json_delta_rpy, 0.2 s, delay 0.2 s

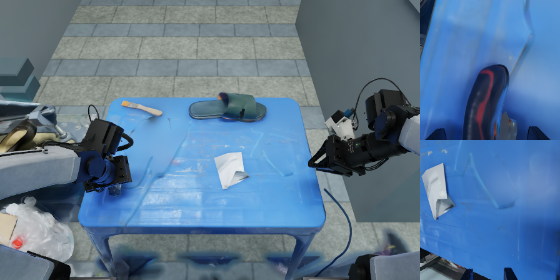R 269 -257 108, 21 51 -84, -3 -85 -52, 25. L 287 262 21, 39 12 -91, 28 -96 0, 65. Camera -85 -1 692, 59 0 -81, 0 -100 0

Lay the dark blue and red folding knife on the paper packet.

{"right": {"position": {"x": -1.8, "y": -5.1, "z": 2.6}, "rotation": {"roll": -0.5, "pitch": 0.2, "yaw": 0.1}, "grip": 0.28}, "left": {"position": {"x": -0.3, "y": -0.8, "z": -0.2}, "rotation": {"roll": -0.3, "pitch": 0.0, "yaw": 0.0}}}
